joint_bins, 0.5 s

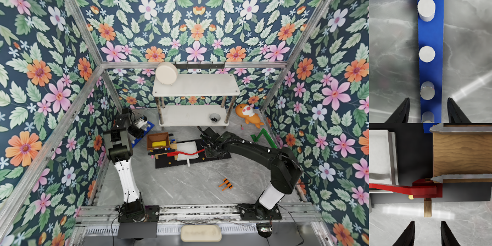R joints 43 98 72 -51 11 35, 290 -86 106, 29 2 -96, 11 -99 2, 33. L joints 14 131 102 -49 13 46, 482 386 31, 23 -15 -96, -57 -82 0, 48. Camera -125 84 908, 63 -1 -78, -2 -100 0

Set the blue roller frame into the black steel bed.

128 128 128 128 128 128 90 127 127 127 128 126 127 133
